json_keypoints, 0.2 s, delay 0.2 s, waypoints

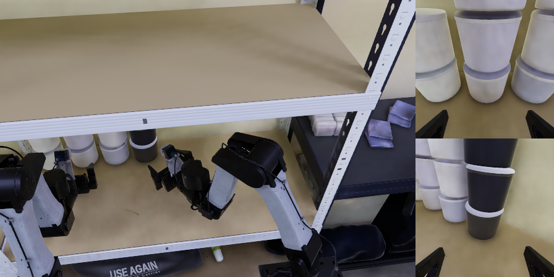R 374 26 84, 86 50 -10, 51 -85 11, 95. L 389 298 70, 97 -1 -24, -1 -100 0, 94. Camera -346 -19 880, 71 -9 -70, -13 -99 0
{"right": {"points": [270.6, -34.4, 95.7, 344.7, 74.5, 77.5, 403.0, -23.4, 89.9]}, "left": {"points": [272.3, 299.0, 98.7, 388.3, 241.0, 69.8, 389.3, 355.3, 70.3]}}

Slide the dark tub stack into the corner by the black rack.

{"right": {"points": [292.8, -21.5, 78.3, 366.7, 88.2, 64.2, 424.8, -10.6, 67.2]}, "left": {"points": [271.7, 298.5, 97.7, 388.0, 241.0, 68.9, 388.4, 355.4, 69.1]}}
